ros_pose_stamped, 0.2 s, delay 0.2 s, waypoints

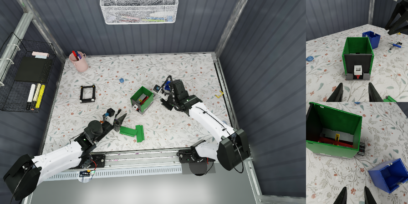R 294 -131 153, 53 42 -74, 79 -56 25, 26. L 218 96 142, 73 -65 -19, -67 -75 0, 36. Camera -146 -48 965, 46 -3 -89, -5 -100 0
right_pose: {position: {x: 0.2943, y: -0.1312, z: 0.1530}, orientation: {x: -0.807, y: -0.468, z: -0.357, w: 0.051}}
right_gripper: {position: 0.0257}
left_pose: {position: {x: 0.2180, y: 0.0955, z: 0.1421}, orientation: {x: 0.721, y: -0.275, z: 0.595, w: 0.226}}
left_gripper: {position: 0.0363}

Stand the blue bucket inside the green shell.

right_pose: {position: {x: 0.3391, y: -0.1575, z: 0.1380}, orientation: {x: -0.778, y: -0.588, z: -0.210, w: 0.072}}
right_gripper: {position: 0.0266}
left_pose: {position: {x: 0.1929, y: 0.1216, z: 0.1327}, orientation: {x: 0.761, y: -0.300, z: 0.536, w: 0.207}}
left_gripper: {position: 0.0373}
